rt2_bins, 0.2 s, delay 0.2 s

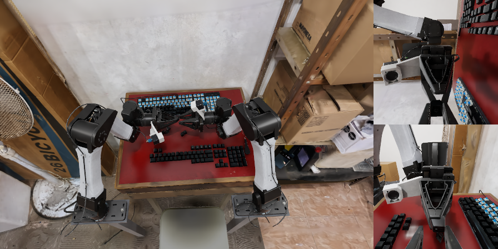R 339 -14 116, -3 100 -1, 100 3 -1, 28. L 339 14 121, -2 -100 0, 0 0 -100, 16. Camera -164 -28 853, 54 -1 -84, -4 -100 -1

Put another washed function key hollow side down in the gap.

0 128 128 128 128 128 128 181 128 128 128 128 128 128 221
